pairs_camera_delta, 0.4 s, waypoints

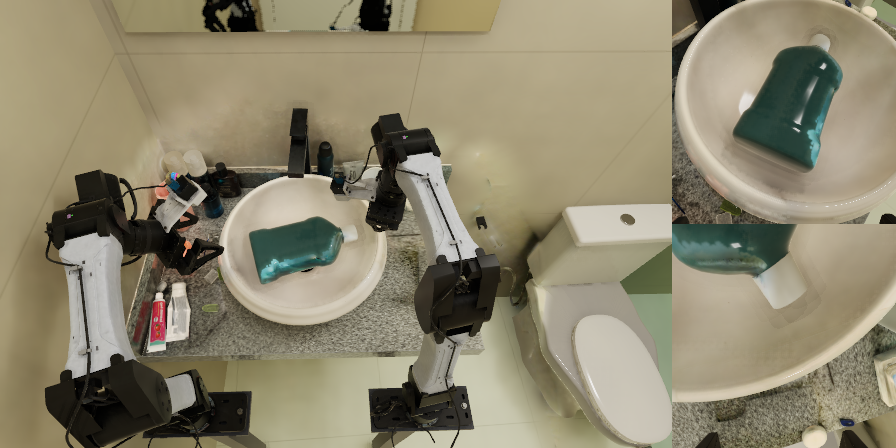R 96 -19 879, -9 42 90, 24 -87 43, 63. L -247 21 777, 60 0 80, 65 58 -49, 95. Camera 940, 1 -55 -84

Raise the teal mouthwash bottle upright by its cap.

R: position x=-38 y=-3 z=+30 rotation rx=-2.3 ry=-7.7 rz=-17.8 grip=-1 | L: position x=+19 y=-2 z=-16 rotation rx=+10.3 ry=+10.1 rz=+3.9
